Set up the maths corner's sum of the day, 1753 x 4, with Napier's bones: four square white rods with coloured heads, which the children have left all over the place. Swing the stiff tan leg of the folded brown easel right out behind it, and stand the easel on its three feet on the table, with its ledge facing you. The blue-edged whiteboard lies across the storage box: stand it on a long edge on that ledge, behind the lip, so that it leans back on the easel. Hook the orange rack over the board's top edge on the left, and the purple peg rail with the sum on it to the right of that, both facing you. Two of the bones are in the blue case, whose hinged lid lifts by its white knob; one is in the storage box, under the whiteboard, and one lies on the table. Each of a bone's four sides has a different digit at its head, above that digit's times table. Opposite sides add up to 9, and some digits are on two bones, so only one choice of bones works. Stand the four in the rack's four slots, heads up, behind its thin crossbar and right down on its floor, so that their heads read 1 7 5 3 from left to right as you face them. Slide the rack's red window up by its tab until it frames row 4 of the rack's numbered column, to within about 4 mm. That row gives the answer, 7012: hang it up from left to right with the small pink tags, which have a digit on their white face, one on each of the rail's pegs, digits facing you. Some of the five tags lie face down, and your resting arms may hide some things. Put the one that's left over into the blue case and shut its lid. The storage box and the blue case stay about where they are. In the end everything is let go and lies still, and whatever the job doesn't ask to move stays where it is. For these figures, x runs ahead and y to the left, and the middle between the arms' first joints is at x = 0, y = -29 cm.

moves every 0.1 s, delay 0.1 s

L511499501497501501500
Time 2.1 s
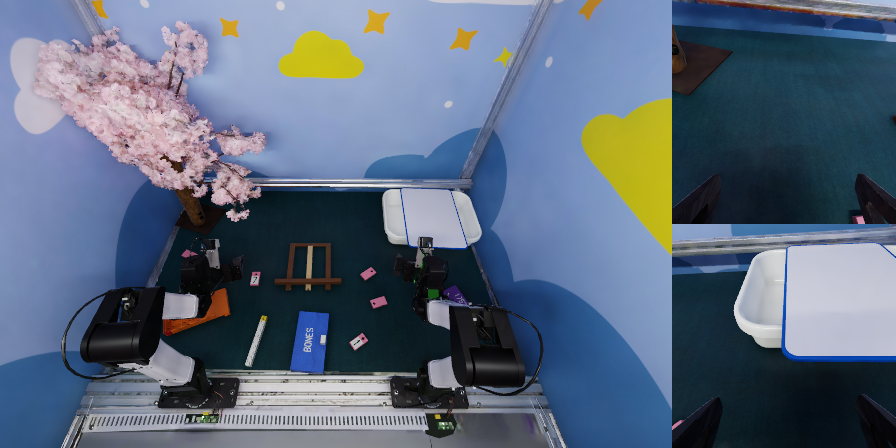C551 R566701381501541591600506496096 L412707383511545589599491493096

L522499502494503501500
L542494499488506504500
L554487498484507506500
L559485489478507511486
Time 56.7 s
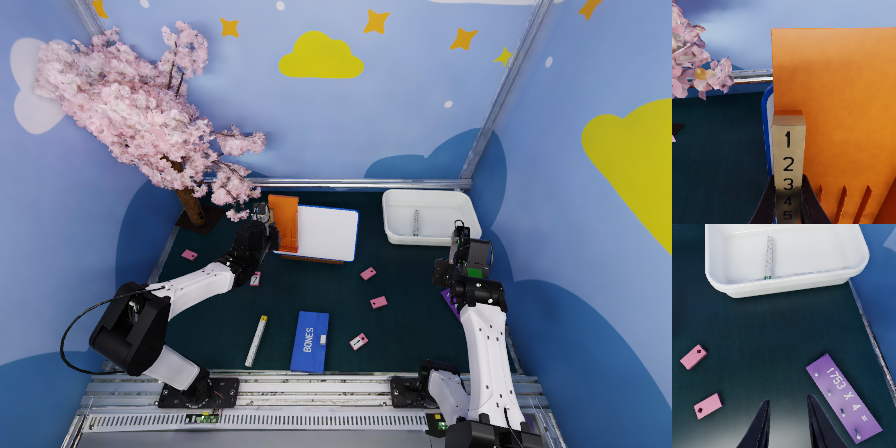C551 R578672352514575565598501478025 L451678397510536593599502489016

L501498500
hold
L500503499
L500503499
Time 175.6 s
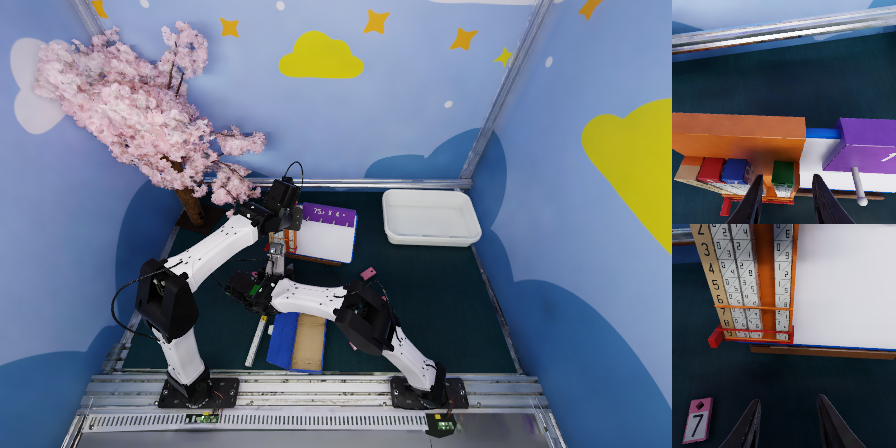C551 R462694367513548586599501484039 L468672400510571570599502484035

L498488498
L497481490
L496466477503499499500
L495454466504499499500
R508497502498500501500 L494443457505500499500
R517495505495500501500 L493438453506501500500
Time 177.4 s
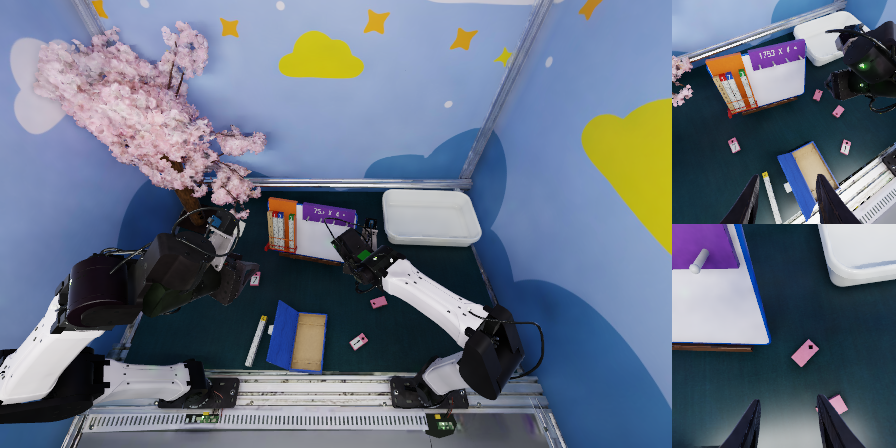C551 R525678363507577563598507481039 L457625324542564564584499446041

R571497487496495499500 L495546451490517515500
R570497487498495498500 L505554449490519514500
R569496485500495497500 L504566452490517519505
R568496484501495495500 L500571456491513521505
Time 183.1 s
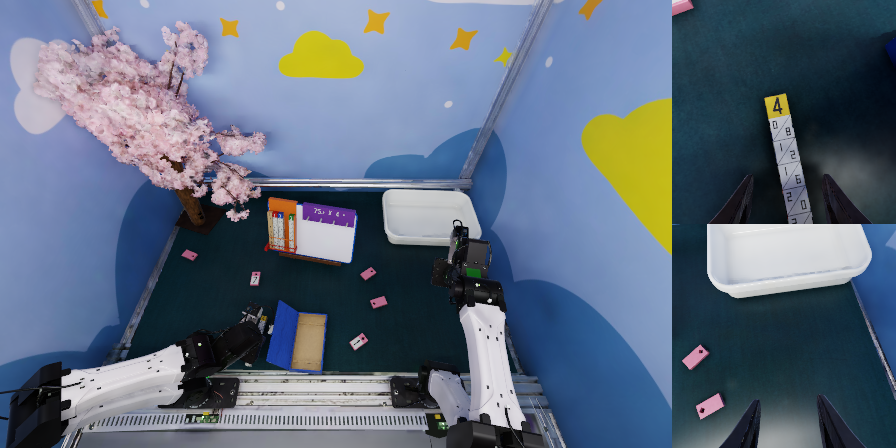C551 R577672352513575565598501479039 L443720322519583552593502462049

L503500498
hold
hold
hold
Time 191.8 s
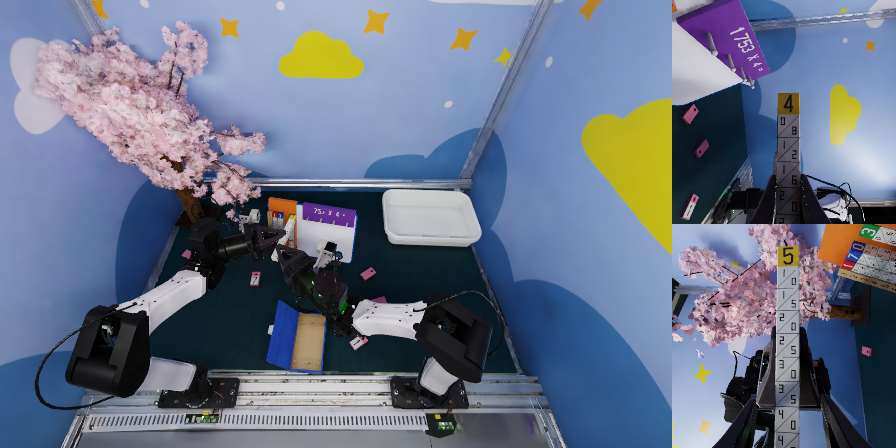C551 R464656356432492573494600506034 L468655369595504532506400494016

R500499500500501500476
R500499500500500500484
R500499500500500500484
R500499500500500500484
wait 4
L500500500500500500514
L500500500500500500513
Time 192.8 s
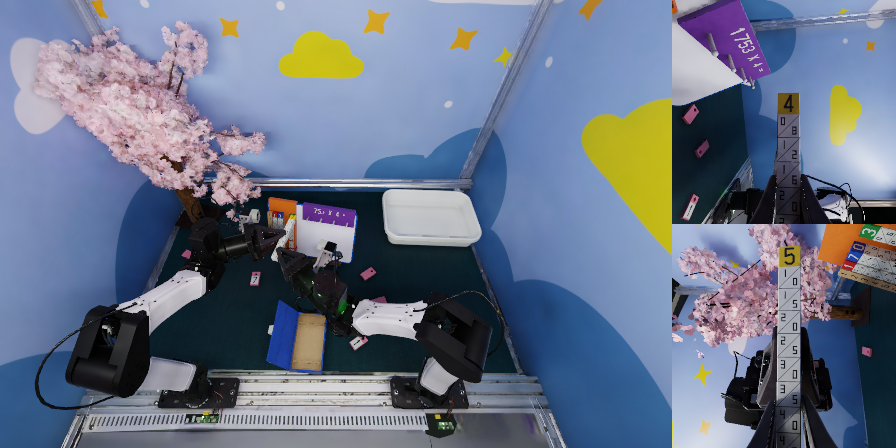C551 R464656356433492573494600506016 L468655369594504533506400494016

L500500500500500500511
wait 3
L489499496
L479499493
L472498490500500500500
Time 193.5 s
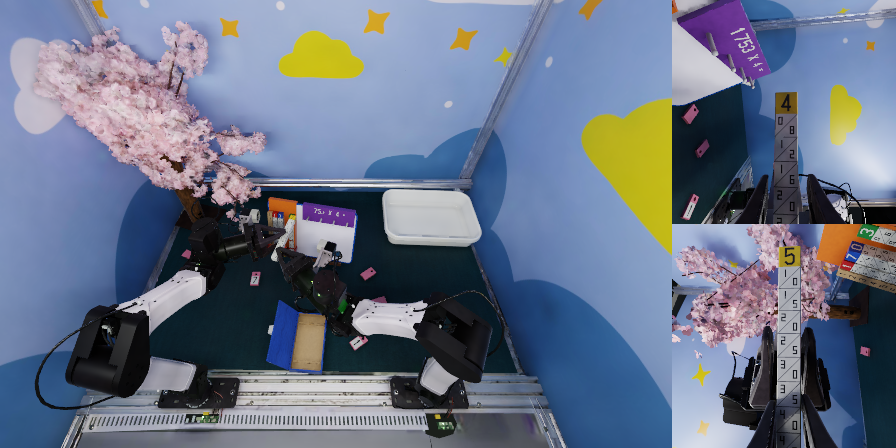C551 R464656356432492573495600505016 L467655369594504533506400494028

L470497487501499501500
R501500501503502498490 L480493493501498502500
R501501504505504495490 L487490500501497503500
R501506508510507487490 L493488509501495504500
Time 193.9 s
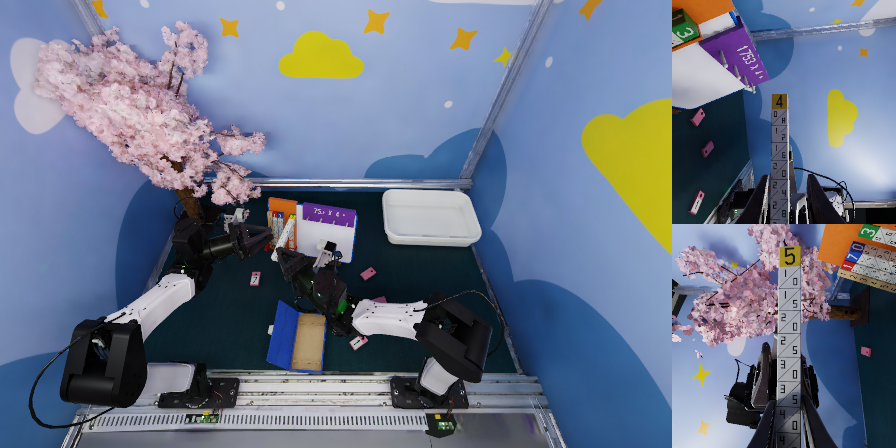C551 R464656356433492574495600506016 L459653369593504536507401493028

R500510513514510480490 L494482515503492504500
R499517517517513473490 L495475522504487507500
R499522519518515468490 L496472527504484509500
R500527519518516465490 L498468529504479514508
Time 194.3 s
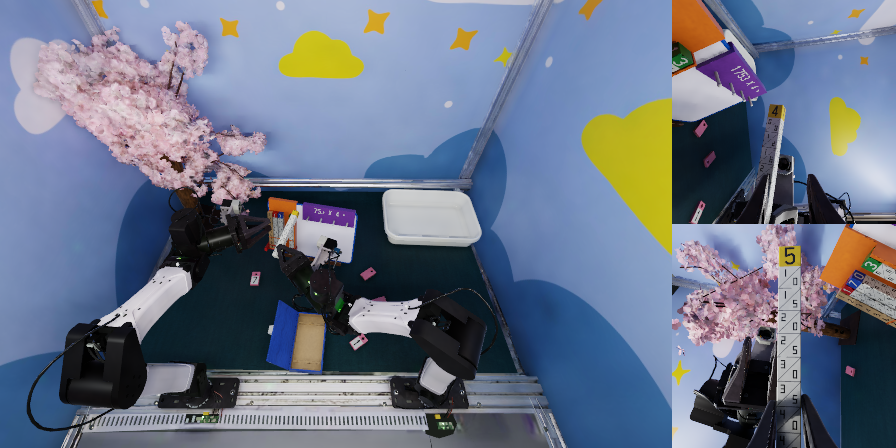C551 R465657360438493578512598518016 L458647374590507543512401490028

R500529520517516463490 L499469529504476518508
R498533519516516462490 L497478523501474524507
R495536517516515461490 L493486517498473529500
R492538514515515460490 L487500507495474534505
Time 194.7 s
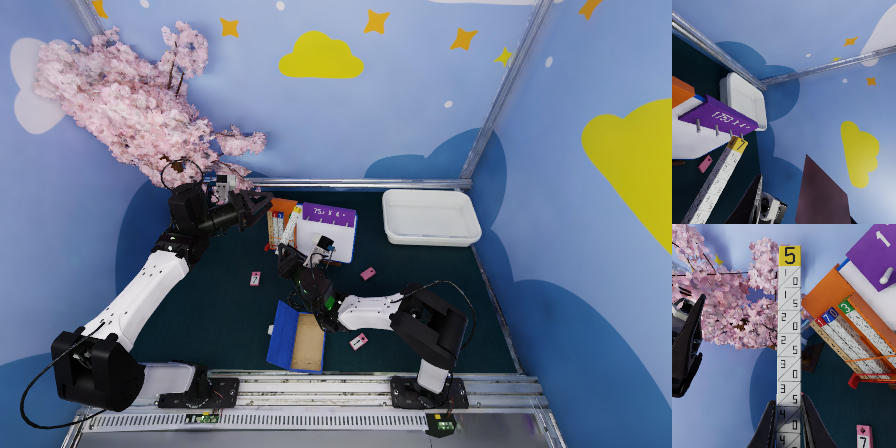C551 R464665366450498587546584528016 L461632381579515560529406485037

R491537512515515460490 L483513500492476538500
R489531509516515460490 L478528493489478541505
R489526507517515461490 L475535488488481543500
R490519505517515461490 L471539483488484544500
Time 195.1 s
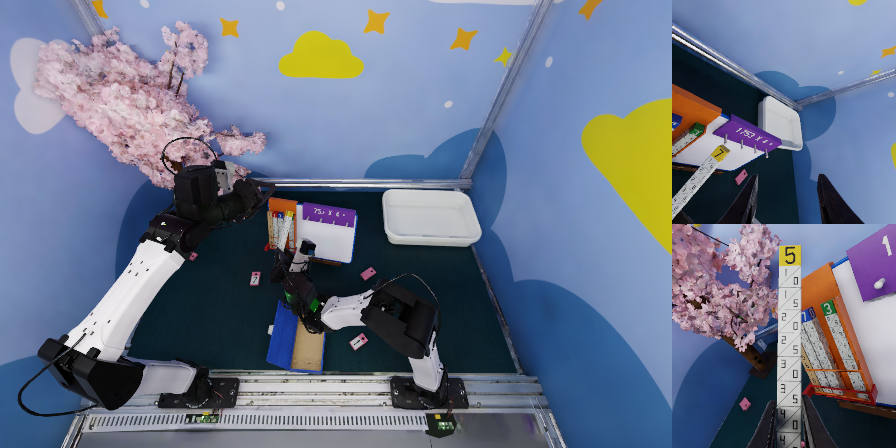C551 R460676370462502593577557530016 L461627380557537573560420493043

R491514503516515462490 L468538481489487545500
R494508502515515463490 L467538482489490545500
R495504500514515464490 L467538484490492544500
R498505499511514465490 L470539492491494539500
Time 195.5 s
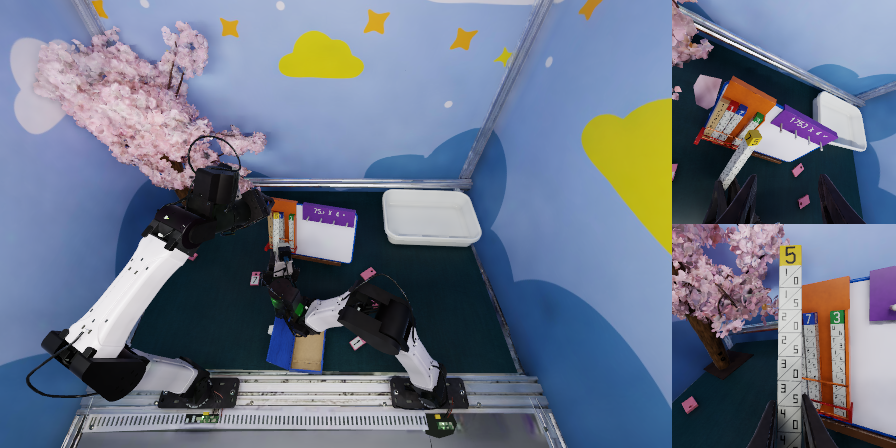C551 R456679372475497597594523525016 L457634375531560574586450505044

R499506498509513467490 L473539498492495533500
R500507498506510474490 L479532506494496524500
R500509498503508479490 L484527510496497516500
R500510498501505486490 L488519507498498510500
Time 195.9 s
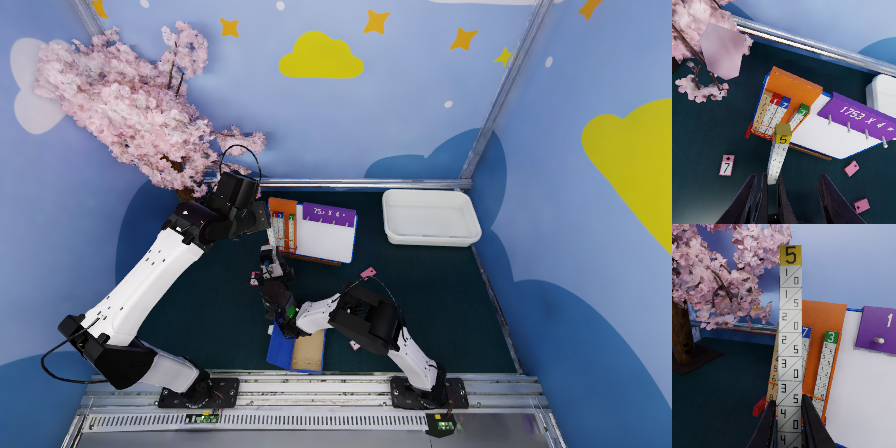C551 R456677372485493599599495515016 L453644375510571570597477509044

R499511498500503490490 L491513503499498507500
R497512497500501493490 L493507502500498504500
R496512497499500495490 L494504502500498503500
R496512497499500496490 L494505502500498503500
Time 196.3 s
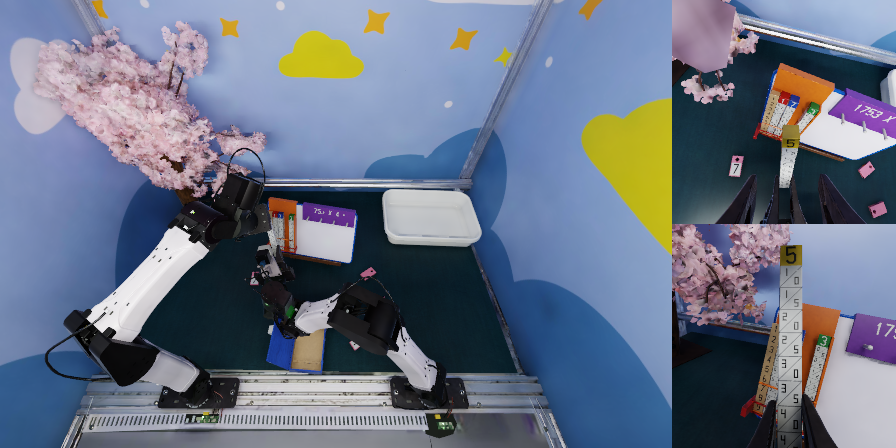C551 R457677372488493599599488511016 L452647376507572569598482509044

R496512497499500496490 L494505502500498503500
R496511498499499497490 L495505501
R498508499 L496503501
R499503500 L498501501
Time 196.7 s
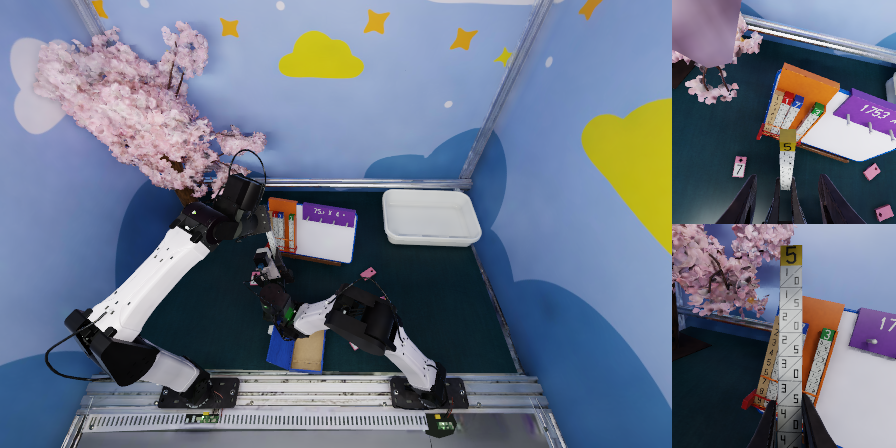C551 R456679372488494599598485511016 L451648376505572569598484510044

hold
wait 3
R500493492
R500486483499500499490
R500479478
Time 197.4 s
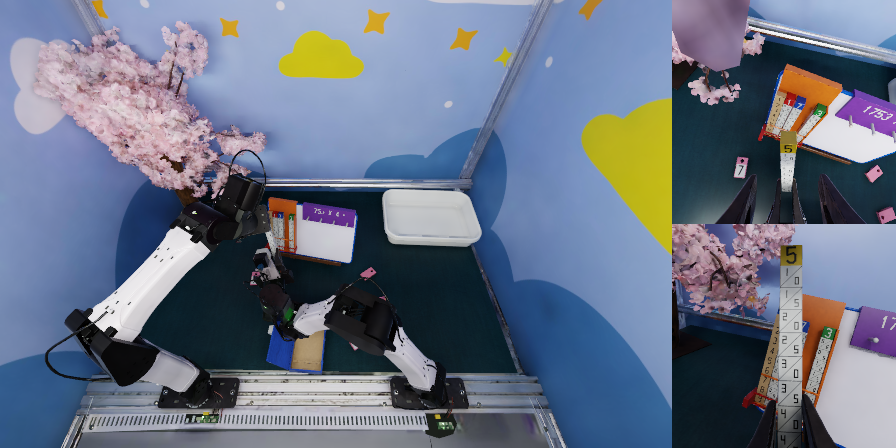C551 R455680371488494599598485511016 L450648377504572569598485510044

R503472476
R507469481
R510472487
R510481493
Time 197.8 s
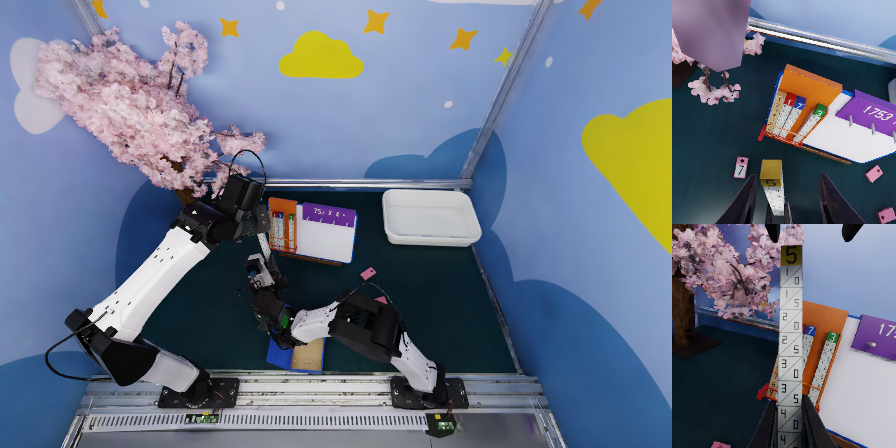C551 R453675364485495599598485514016 L450648377504572569598485510044

R509488496
R509491498
R508490498
R508490498
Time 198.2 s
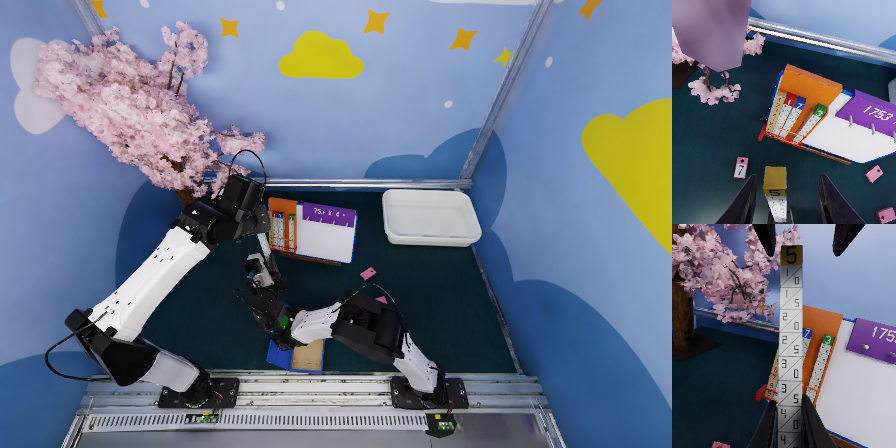C551 R453674363486495599598484513016 L450648377504572569598485510044

R507489498
R506489498
R504491499
R502497499
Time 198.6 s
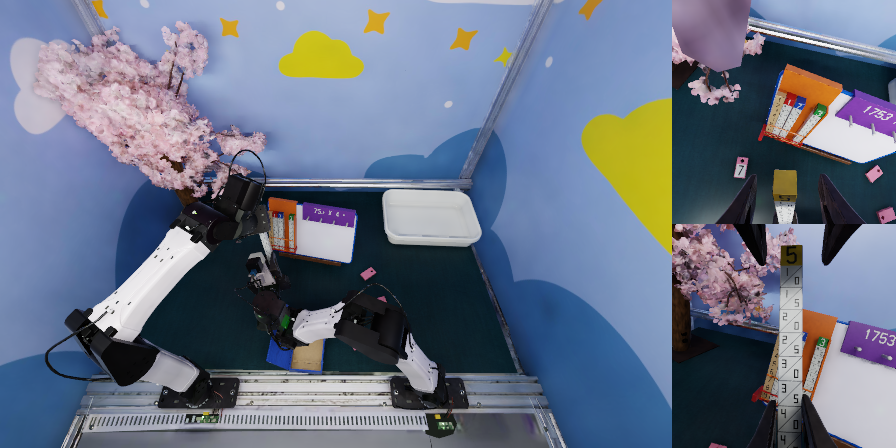C551 R455672363487495599598485512016 L450648377504572569598485510044

hold
R499503500
R499502500
hold
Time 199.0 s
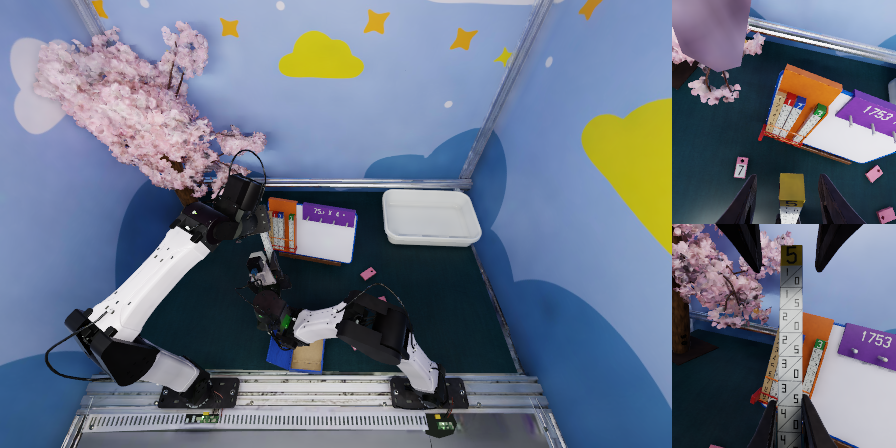C551 R455671363488495599598485511016 L450648377504572569598485510044

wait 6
R499502501
R498503501
R498503501 L500500499499500500460
R498503501 L500500499500500500460
R498503501 L500500499500500500477
R499503501 L500500499499500500484
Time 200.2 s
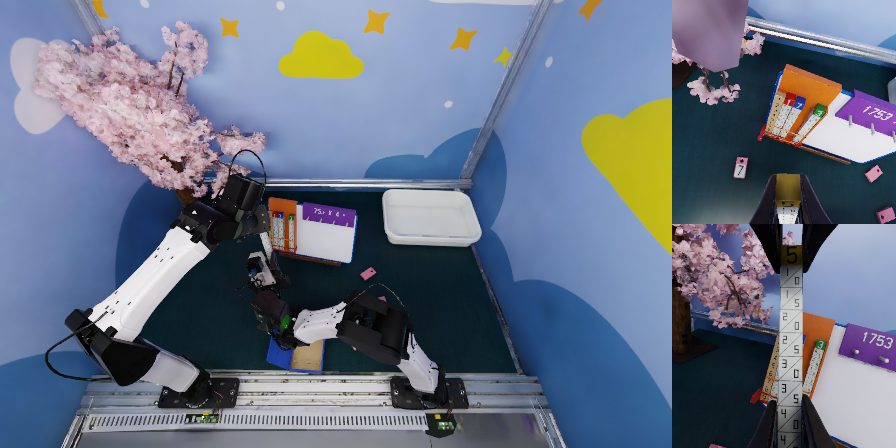C551 R455671363487495599598484512016 L450648377504572569598485510016

R499503501 L500500499499500500484
R499503501 L500500499500500500484
R499502501
R499502501
R499502501
R499502501
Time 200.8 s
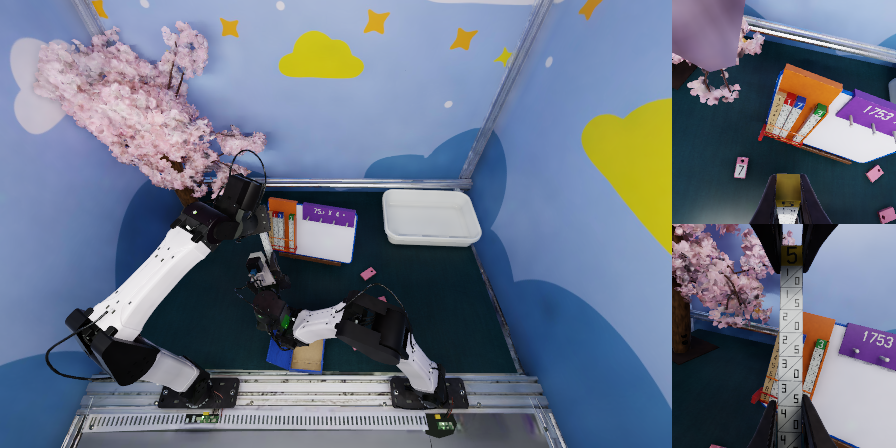C551 R455671363487495599598485512016 L450648377504572569598485510016

hold
hold
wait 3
R500501501500500499514
R500501500500500499513
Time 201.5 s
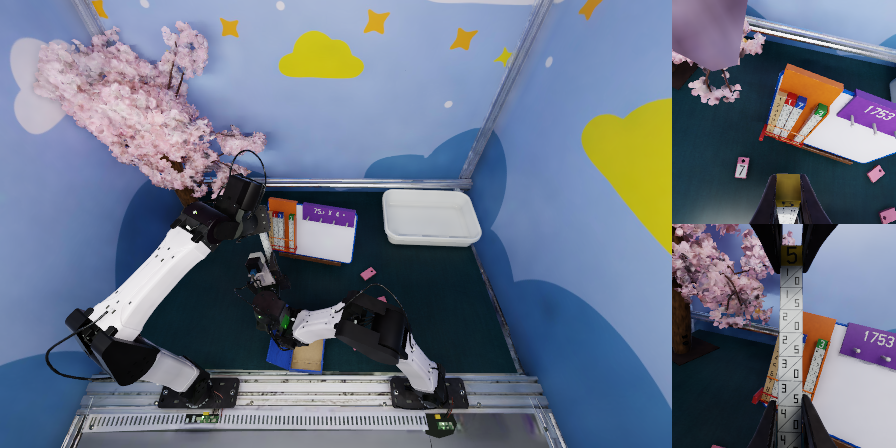C551 R455671363488494599598485512016 L450649377503572569598485510016

R500501500500500499511
R501498500 L499498500
R501495500 L499498500
R501495500 L499498500
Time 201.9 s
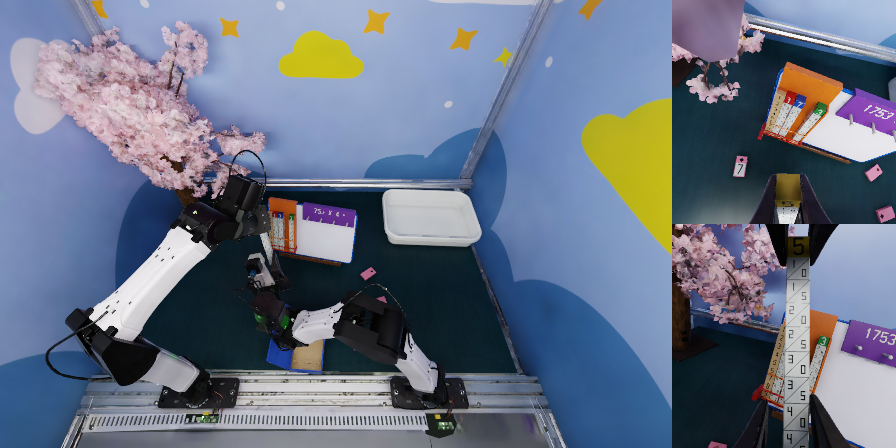C551 R454673363488495599598484512028 L451649376504573569598484511016

R502496489 L499498500
R504497478 L499498500
R508498463 L499498500
R512498450500500500500
R520492451500500497500 L503498505502500502490
R527486457501501495500 L507497510504500505490
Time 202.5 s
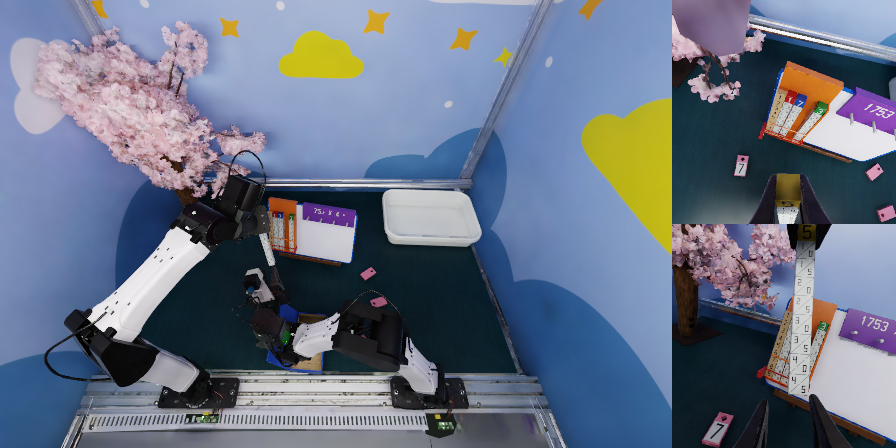C551 R455677351486497599597479513028 L450649376504573569598485510016

R533486476502501490500 L509497514506499507490
R533491490502501484500 L510497517507499509490
R529499507501499477507 L510496520508499510490
R525504519500497471507 L509494521509499510490
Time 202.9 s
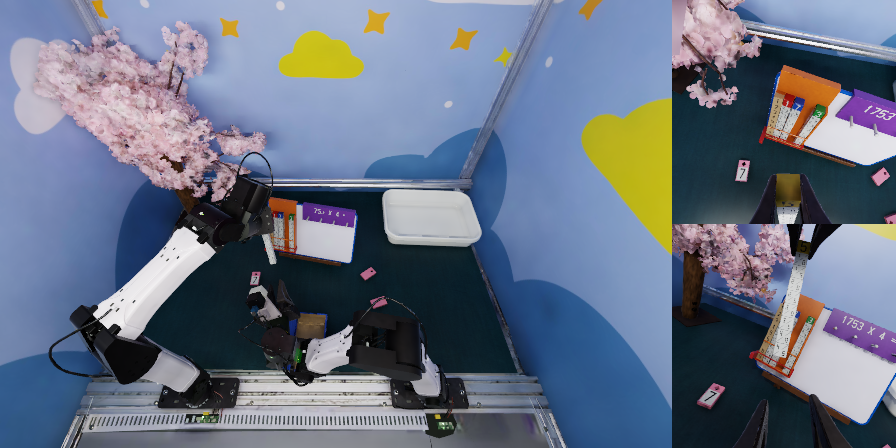C551 R462676342484498599593466514029 L452649377500571571599490510016

R518511534498495467507 L511492524511499512490
R511517542497492465500 L514491526512499515490
R503522548494490465500 L519493531514499519490
R498524551491488466500 L522494533516500522490
